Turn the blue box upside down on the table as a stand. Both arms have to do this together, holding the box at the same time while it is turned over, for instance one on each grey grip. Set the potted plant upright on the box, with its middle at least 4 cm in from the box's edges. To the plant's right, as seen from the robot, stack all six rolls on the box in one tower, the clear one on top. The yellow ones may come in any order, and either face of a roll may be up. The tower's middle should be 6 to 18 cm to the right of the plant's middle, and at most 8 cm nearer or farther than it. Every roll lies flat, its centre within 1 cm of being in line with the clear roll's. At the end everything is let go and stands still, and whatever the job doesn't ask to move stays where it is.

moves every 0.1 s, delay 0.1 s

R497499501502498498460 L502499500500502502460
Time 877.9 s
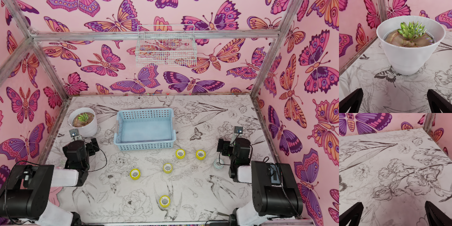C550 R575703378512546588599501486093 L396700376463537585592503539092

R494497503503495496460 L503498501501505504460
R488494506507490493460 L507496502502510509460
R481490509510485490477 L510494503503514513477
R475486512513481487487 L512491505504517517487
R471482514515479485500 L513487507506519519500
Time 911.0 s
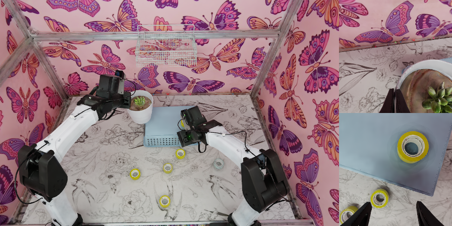C550 R520695372482588545592498539068 L456659407517562576598495482006

R480525481502491502500 L530515506498502501495
R481523488503492503500 L528516506497501501495
R484525493503492503500 L527520504497502501495
R487527496502492502500 L524522505496501501495
R490523497501492501500 L518522504496500502495
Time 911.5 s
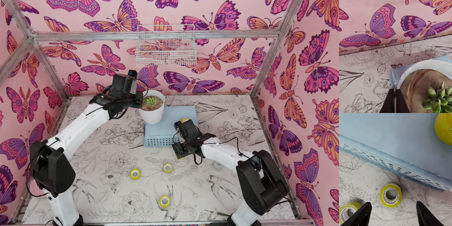C550 R515705367479587544589498546068 L469659408523561575597494475006

R492519497501492502500 L513524505497500502495
R493514497501493502500 L508526504497499502495
R495511496500494502500 L504525504497498502495
R496508495500495501500 L502528505497498502495
R498506494499496501500 L501531504497498502495
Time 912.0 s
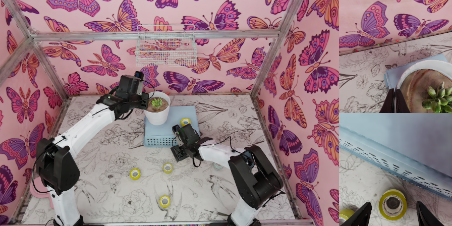C550 R513710368476586545587499550068 L474661408525561575596494473006

R499505493499496500500 L499534504497498502495
R500505492498496500500 L499536503496498502495
R500505492498496500500 L498536502496498503495
R500506492498497500500 L498533503497498502495
R500505493498497500500 L498531503497498502495
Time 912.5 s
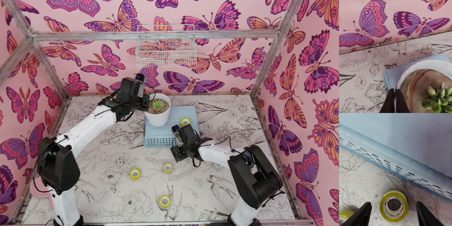C550 R513711368474586544586499552068 L474664409525561575596494473006

R500502495 L498528502496498502495
L498525502496498502495
L498524502496498502495
L498524502496498502495
L498524502496498502495
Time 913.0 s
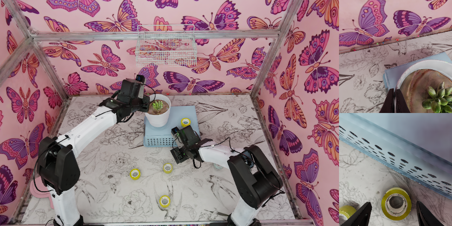C550 R513712366473587542585500553068 L474666409525561575596494473006

L498523501497498502495
L497518500497498502495
L498509499
hold
L499502499
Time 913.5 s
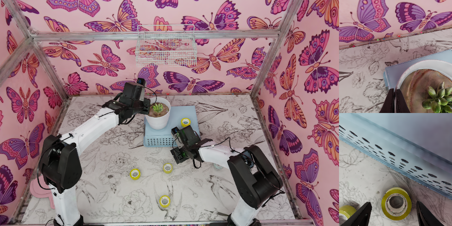C550 R513712366473587542585500553068 L474671409523563574597494475006

hold
hold
hold
hold
hold
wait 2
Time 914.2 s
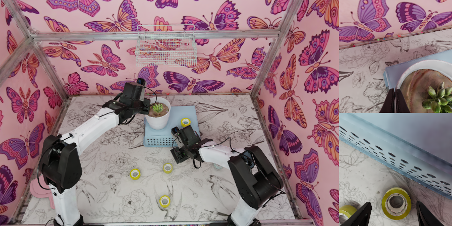C550 R513711366473587542585500553068 L474671409522563574597494476006

hold
R500507502 L500504499
R500514503 L500507499
R499518503 L500507499
R499521503 L500507499
R499517504500500500492 L499507499499500501514
R498512504500500500492 L499507499499500501511
R498507505501500500489 L499507498499500501508
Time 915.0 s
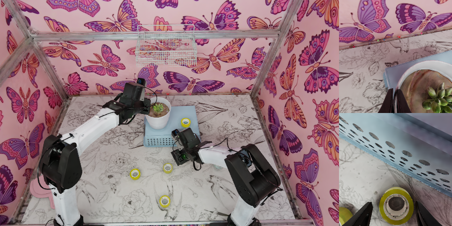C550 R513715366473587542585500553060 L474670410523562575597494476017

R498507504501500500493 L497509497497501502500
R499507503 L497507497497501502500
R499508502 L498505497
R500507502 L498505497
R500505501 L499504497
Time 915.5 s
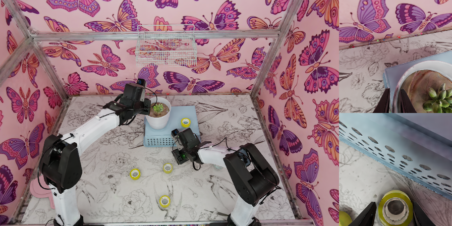C550 R512716367473586543585500553054 L474672410523562575597494476017

R500502501500500500492 L499503498498501501513
R500500501500500500492 L500503498499501501513
R500500500500500500484 L500502499499501501508
R501500500500500499487
R501500500500500499488
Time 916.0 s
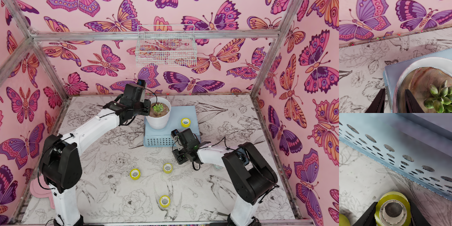C550 R512717367473586543585500553046 L474673409523564574597494475030

R501500500500500500492
R500500499499500500492
R501491498500501500492 L500491498502500500500
R502482497500502500490 L499482495504500499500
R504462496500504500490 L495463489507499498500
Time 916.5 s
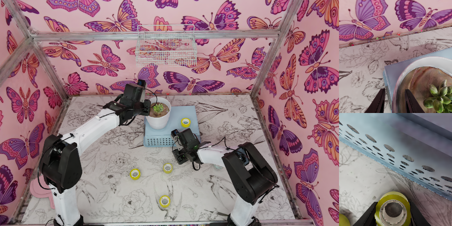C550 R512717367473586543585500553046 L474673409523564574597495475030

R506443497500505500490 L491444483511499497500
R505432505502506501490 L481443477511498497500
R506434508502507501490 L472452474509497498500
R509446504499507500490 L465468474506496499500
R510468498497505499490 L475484483503497500500
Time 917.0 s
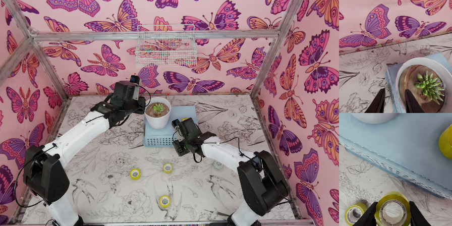C550 R513696369474585546587499550046 L469657400525556579596494474030

R511470504497506499490 L469494485501496501500
R511466512499506500490 L466497483500496501500
R510457523501508501490 L459498477500496501500
R507468518501506501490 L470491482502497500500
R507485520498506499490 L472489482502498500500
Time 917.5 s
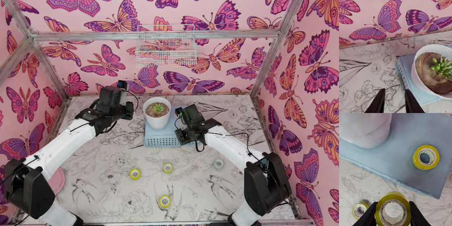C550 R516683376477584549590499544046 L455658393519559578598496480030

R509496525496506499490 L471492481502498500500
R508495536497507499490 L462498476500497500500
R507492528499506500490 L471496482
R505494527500505501490 L473494482501498500500
R505497526500505501490 L475495482500499500500
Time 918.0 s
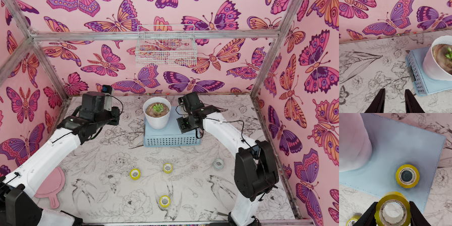C550 R519683387482586547593499538046 L444657387516559579598497483030

R504500530500506501490 L471500480
R504501525500505501490 L475498483500499500500
R503502519500505501490 L482497486
R502502514501504501490 L487498489500500500500
R501502513501504501490 L489498490
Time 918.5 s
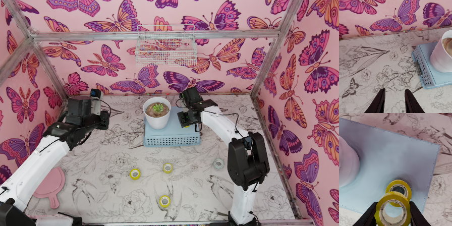C550 R520687396484587546594499534046 L435658381514561578599497485030

R501501513501505501490 L490498491
R501499514502505501490 L491498492
R500497512503504502490 L494497494
R500498510503504502490 L497496496
R500499509503504502490 L498496497
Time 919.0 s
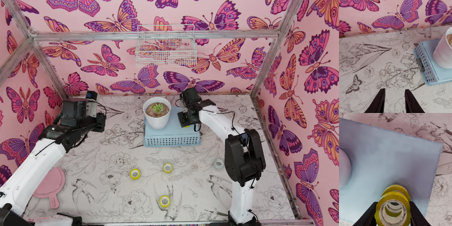C550 R520690398485588546595499532046 L432659379513562577599498485030

R500501507502503501490 L498496497
R500501505502503501490 L498496497
R501500504501503501490 L498495498
R501500503 L499496500
R501500502 L499498501
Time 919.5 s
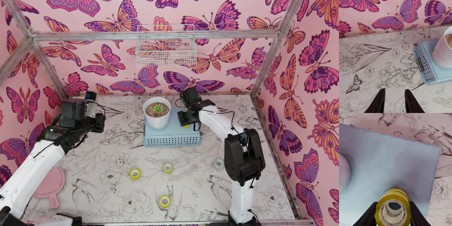C550 R520690399485587547595500531046 L432658378514561578599497485030

R501500502
R501500502
hold
hold
hold
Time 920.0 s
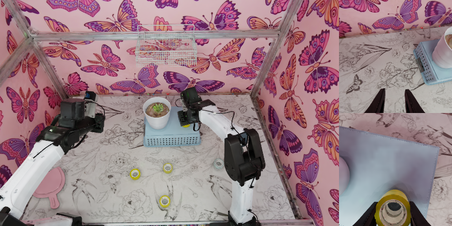C550 R520690400486587548596500529046 L432658378514561578599497485030

hold
hold
R500500500500499500523
R500499500500500500523
R499500500500499500515
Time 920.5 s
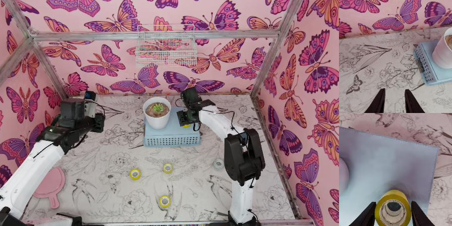C550 R520690400486587548596500528068 L432657378514561578599497485030

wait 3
R501494492501498498500
R503489484501497497500
R505485471502494496500
R505475461504492495500
R503468458505490496500
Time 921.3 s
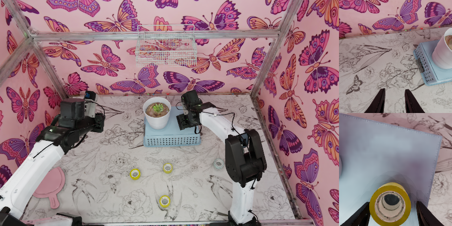C550 R523692393488588545595497531068 L432657378514560578599497485030

R493474459506489498500
R488489459503488499500
R484502457501488499500
R487501471502491500500
R483500475503491502500
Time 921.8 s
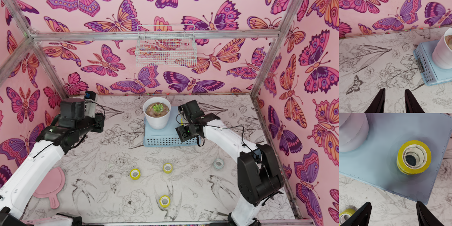C550 R520692377485589543590494544068 L432657378514560578599497485030

R478500478504491503500
R473504472504490504500
R478501479504492504500
R478501480503492504500
R475501481504492506500
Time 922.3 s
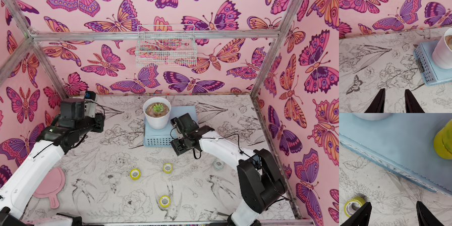C550 R513698368480589542585494552068 L432657378514560578599497485030

R469506474503491506500
R476502479502493506500
R476501480502494506500
R477501481503494507500
R476505476502493506500
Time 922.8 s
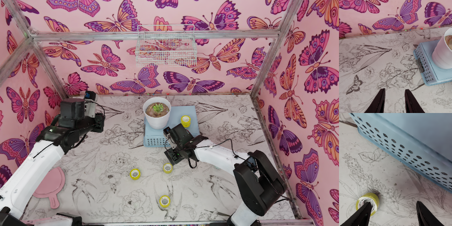C550 R505704359474588539579496561068 L432657378514560578599497485030

R479502479502493506500
R482498485502494506500
R485497489502495506500
R486498489502495505500
R488499489501495505500
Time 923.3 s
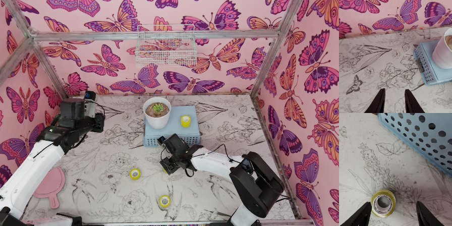C550 R500709352470588537574497567068 L432657378514560578599497485030

R489499490501496504500
R492497492501497504500
R493498493501497503500
R494500494501496503500
R494502494501495503500
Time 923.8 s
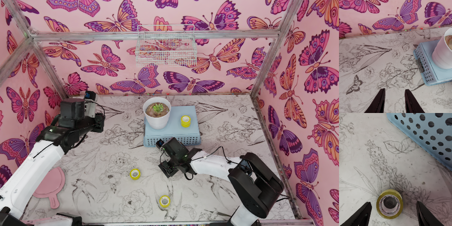C550 R498710350468587537573498569068 L432657378514561578599497485030

R494503493500495503500
R494501494500496502500
R494499495500496502500
R495499496500497501500
R496499495500497501500
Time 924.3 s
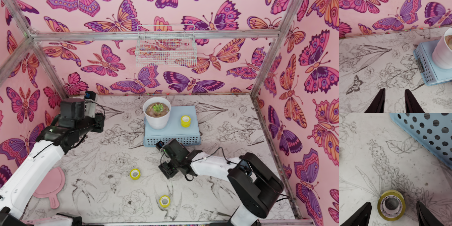C550 R498711350466586537572499570068 L432657378514561578599497485030

R496500495500497501500
R496500495499497501500
R497499496
R498499497
R499499498
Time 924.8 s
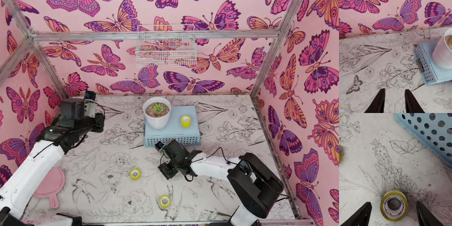C550 R497711349464586536570500571068 L432657378514561578599497485030

hold
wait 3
R501506499
R500513499
R500517499
R499518501
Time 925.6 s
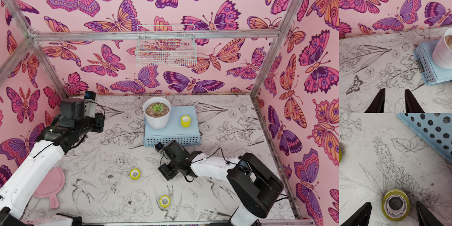C550 R497714348464587534569500572068 L432657378514561578599497485030

R498512502501500501492
R498505503502501501492
R497501504502501501489
R498501503502501501493
R499502503
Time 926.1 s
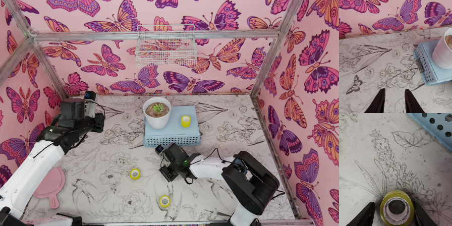C550 R497716347464587535569500572054 L432657378514561578599497485030

R500502503
R500502502
R501502501
R501501501500500499492
R501501500499500500492
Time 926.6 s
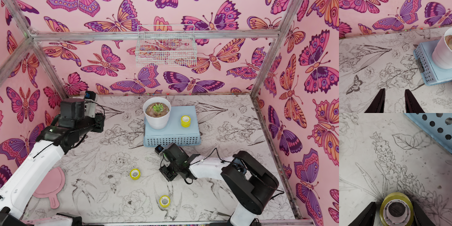C550 R497717348463586535569500572050 L432657378514561578599497485030

R501501500499500500484
R500500500500500500488
R501500501500500500491
R501500501500500500492
R501500500500500500492
R501490502500502500490
R503481504500504500490
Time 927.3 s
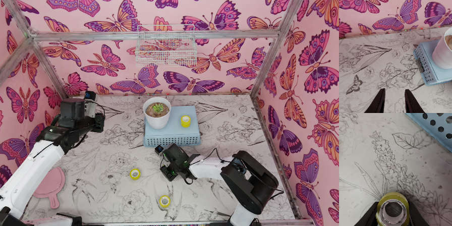C550 R497717348463586535569500572043 L432657378514561578599497485030

R507462513500507500490
R510444521501509500490
R514430532502511501490
R519429534501512501490
R525437534499512499490
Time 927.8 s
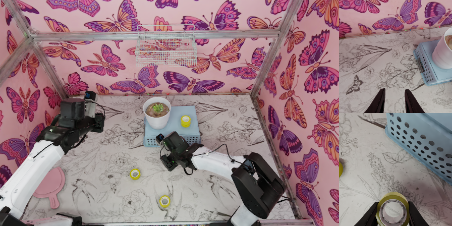C550 R498699358466585540576500565043 L432657378514561578599497485030

R528444532498512497490
R530451536497512497490
R531460541497513497490
R530479540496512496490
R527492535495511496490
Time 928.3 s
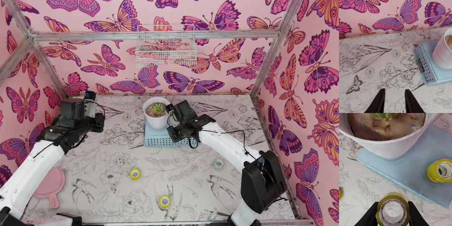C550 R508678378473584547587500550043 L432657378514561578599497485030

R523496532496509497490
R516496522497506498490
R515497524499506499490
R515499526500507500490
R515500530500508500490
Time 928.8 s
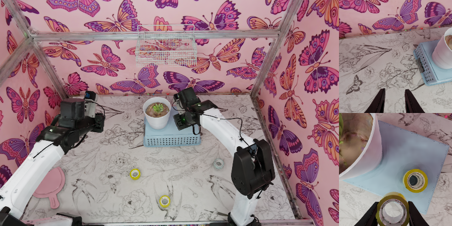C550 R515679389480586546591499541043 L432657378514561578599497485030

R513501526500507500490
R509502520500506500490
R507502514501505500490
R506502512501505501490
R505501512502505501490
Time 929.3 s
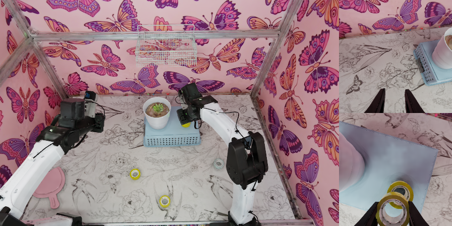C550 R519683396484587546594499535043 L432657378514561578599497485030

R505500513502505501490
R503498512502504501490
R502498510502504501490
R501498509503504501490
R502499509503504501490
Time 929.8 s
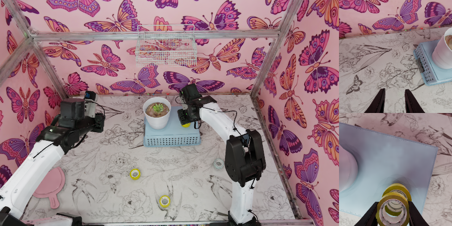C550 R520686398485588545595500532043 L432657378514561578599497485030

R502500509503504501490
R502501506502503501490
R502501505
R502501503
R503501503
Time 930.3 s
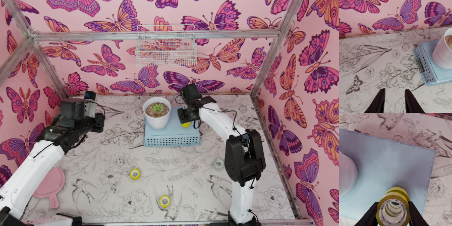C550 R520685399485587547595500530043 L432657378514561578599497485030

R503501503
R502502502
R501502501
hold
hold
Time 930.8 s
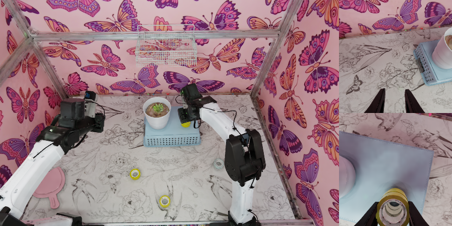C550 R520686400486586548596500529043 L432657378514561578599497485030

hold
hold
R500500500500500500526
R500500500500500500526
R500500500500500500517
hold
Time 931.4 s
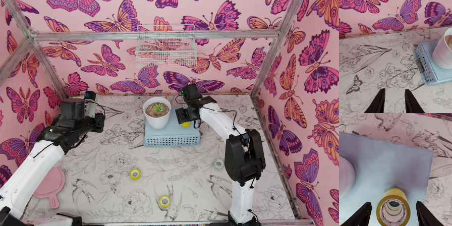C550 R520686400486586548596500528068 L432657378514561578599497485030

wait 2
R502495492500497498500
R504491483501495497500
R504487470502492496500
R505477461504489496500
R501467461507487497500
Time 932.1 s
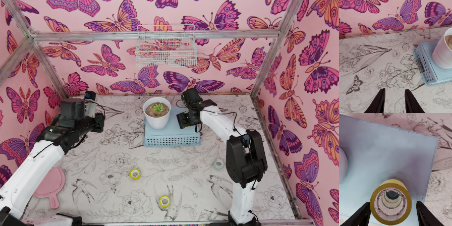C550 R523690392488589543595497532068 L432657378514561578599497485030

R496468460507486499500
R493478458506486499500
R491487455504485499500
R492489468503488500500
R489490470504488501500
